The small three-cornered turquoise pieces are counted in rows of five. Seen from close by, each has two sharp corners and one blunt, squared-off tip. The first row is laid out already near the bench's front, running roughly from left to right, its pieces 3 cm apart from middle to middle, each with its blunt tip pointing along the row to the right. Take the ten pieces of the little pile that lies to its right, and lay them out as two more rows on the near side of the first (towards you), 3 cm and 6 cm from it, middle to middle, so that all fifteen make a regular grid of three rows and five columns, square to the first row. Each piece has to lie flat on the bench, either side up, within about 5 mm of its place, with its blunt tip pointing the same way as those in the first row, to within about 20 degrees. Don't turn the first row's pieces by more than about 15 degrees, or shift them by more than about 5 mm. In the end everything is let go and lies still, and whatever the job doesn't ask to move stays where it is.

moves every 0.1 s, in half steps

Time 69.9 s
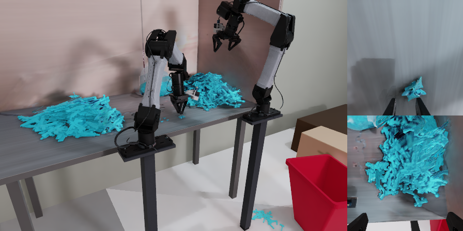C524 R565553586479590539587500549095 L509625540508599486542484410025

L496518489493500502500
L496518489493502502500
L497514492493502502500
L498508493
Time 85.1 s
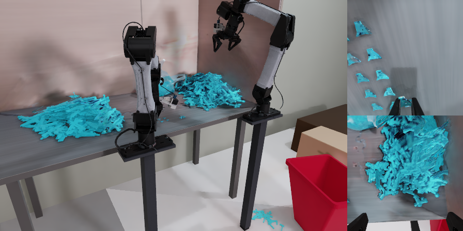C524 R565553586479590539587500549095 L478622510502600506528505404015

L489518507499518504500
L493518505496510502500
L495508506499506502500
L494498508
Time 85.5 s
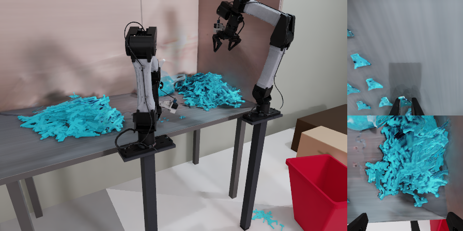C524 R565553586479590539587500549095 L478626510501600502523501403015

L495492509506504502500
L495490509506502502500
L495490509506502502500
L497488510507502501500
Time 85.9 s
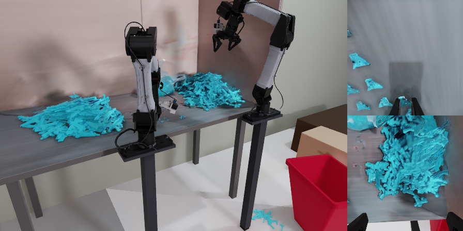C524 R565553586479590539587500549095 L478626509501600502523501403015

L497488510506502500500
L498490509
L498492509
L500494506
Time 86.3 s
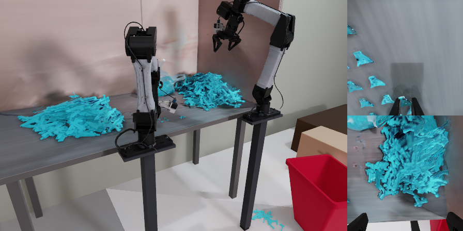C524 R565553586479590539587500549095 L477626510500600503522503402015

L500494506
L500496506
L500496506
L502496504
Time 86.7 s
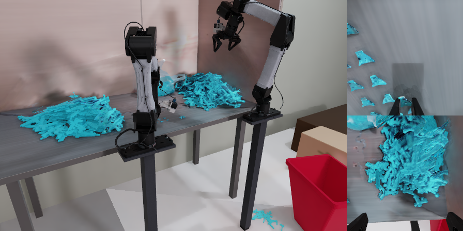C524 R565553586479590539587500549095 L477625510500600504522504403015

L502498504
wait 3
L504506495497498500500
L505512491492496501500
L503516490490496499500
L500518487489496501500
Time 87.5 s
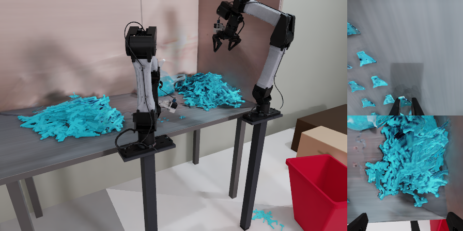C524 R565553586479590539587500549095 L477626510500600502523502403015

L500514487492496501500
L502512488493496499500
L501510490494496500500
L501510490494498500500
L502508491494498500500
L502510491494498500500
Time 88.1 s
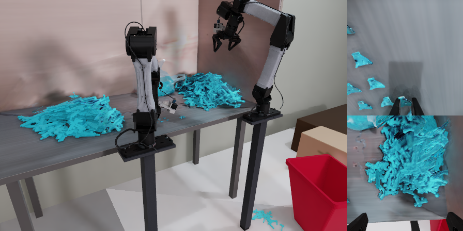C524 R565553586479590539587500549095 L477627510500600501523501403015

L502510491494498500500
L501506493
L501504496
L501502496
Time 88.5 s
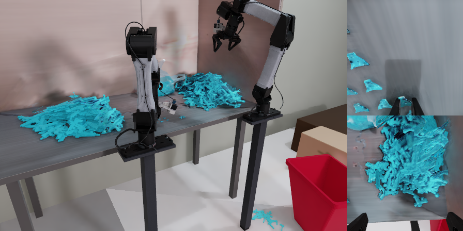C524 R565553586479590539587500549095 L477627510500600499524499403015

L501502496
L501502496
L501502496
L500502497
L498502496
L498502496
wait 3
L500502497500500500509
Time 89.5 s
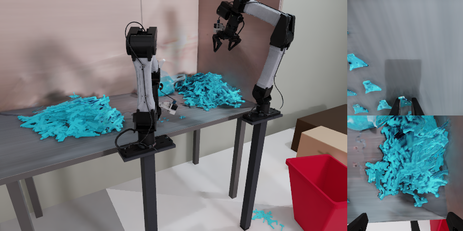C524 R565553586479590539587500549095 L477628509500600499524499403016

L500500497500500500509
L498500499500500500506
hold
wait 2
L500480513511500499500
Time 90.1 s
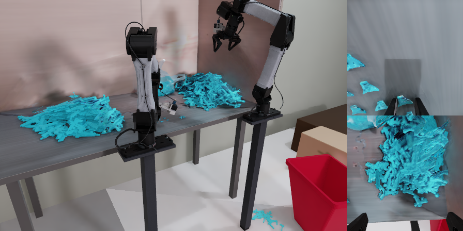C524 R565553586479590539587500549095 L477628509500600499524499403023

L500462524521500500500
L505448525521498500500
L510446522517496499500
L533448529505484497500
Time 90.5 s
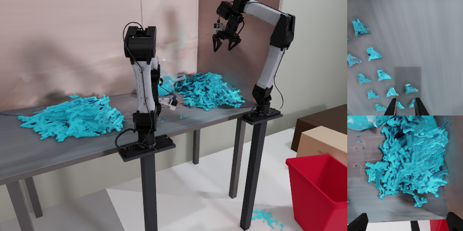C524 R565553586479590539587500549095 L478622511501600507525506403023

L556446545501474496500
L588460572498456493500
L609484585494438492500
L618504590492426494500
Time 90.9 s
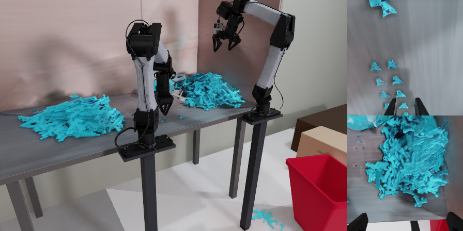C524 R565553586479590539587500549095 L492617522502600505539504408023

L620510594495420493500
L597506583500428494500
L578504569501438496500
L545514543500456497500
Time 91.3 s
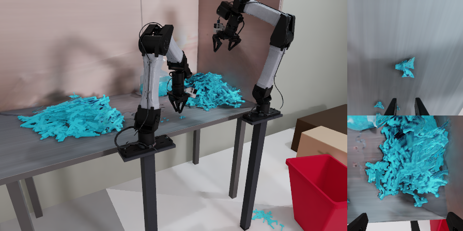C524 R565553586479590539587500549095 L507620533502600503565501424023

L525524524498470499500
L511530512500482500500
L508528512501490498500
L508520512503494500500
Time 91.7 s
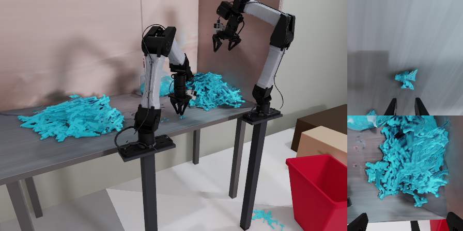C524 R565553586479590539587500549095 L508623534501600501571500430023

L508514509
L506510508
L506508508
L508508506
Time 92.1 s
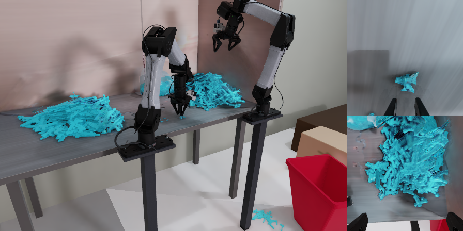C524 R565553586479590539587500549095 L509624534501600501572500431023

L508508506
L506506505
L502504504
hold
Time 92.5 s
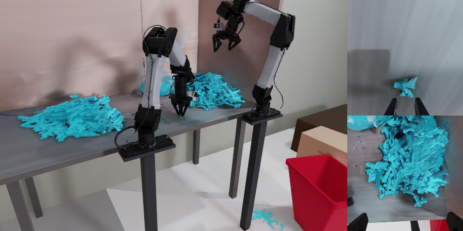C524 R565553586479590539587500549095 L509625535502600502572500431023

hold
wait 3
L498508499497500500500
L498516496496498502500
L497520495493498502500
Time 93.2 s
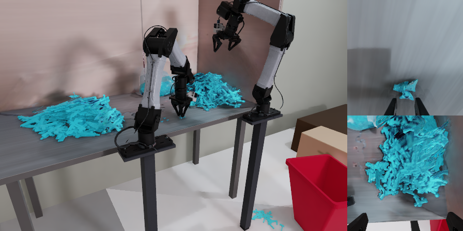C524 R565553586479590539587500549095 L509626535501600500572500431023

L495518493495498503500
L495510496
L497506497
hold
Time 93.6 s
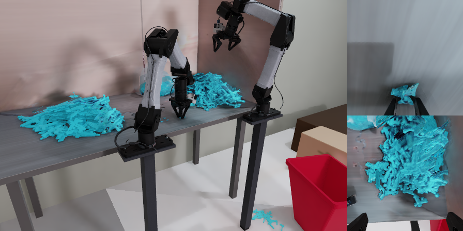C524 R565553586479590539587500549095 L509628534500600499573499431023

hold
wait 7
L498502499498500499490
L498502499498502499490
L498502499498502499494
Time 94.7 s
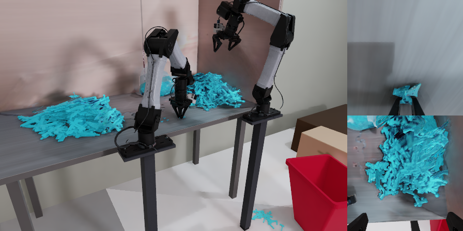C524 R565553586479590539587500549095 L509628535499600499573500432015

L501502496
L501502496
L501502496
L501502496
L501502496
L503486503503500497500
L506470508508500494500
L507460511511502493500
L508448515515502492500
L510446516515502492500
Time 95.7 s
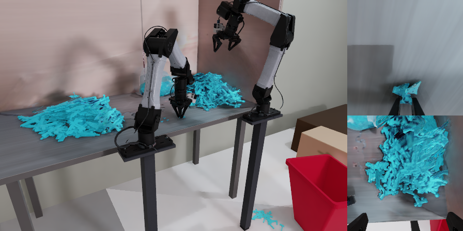C524 R565553586479590539587500549095 L509627535500600501573501432015

L510448516515502492500
L507458514511500493500
L507466511508500494500
L507470511507500495500
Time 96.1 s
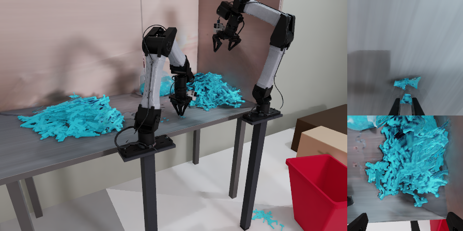C524 R565553586479590539587500549095 L509625535501600504573502432015

L507468511507502495500
L507470511507502495500
L507468511507502495500
L507470511507502495500
L507476511507502495500
L505484510
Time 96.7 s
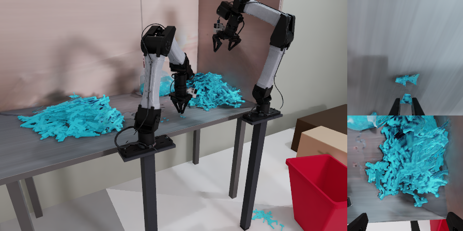C524 R565553586479590539587500549095 L510622536503600506573502431015

L505492507
L503498503
hold
hold
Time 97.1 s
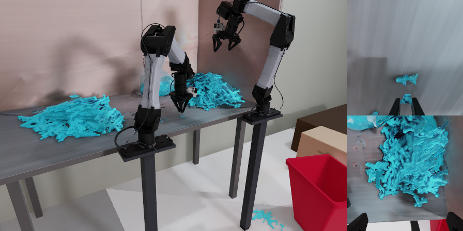C524 R565553586479590539587500549095 L510621536504600507572502431015

hold
L497496497
L493490496
L473482479502502501500
L455476467502504501500
L422484441503506503500
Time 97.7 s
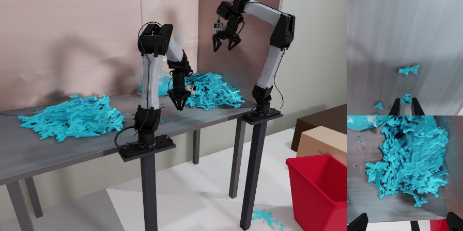C524 R565553586479590539587500549095 L507617534505599510571503430015

L400498423502508504500
L392512413502512507500
L397516423505516507500
L419522441503516505500
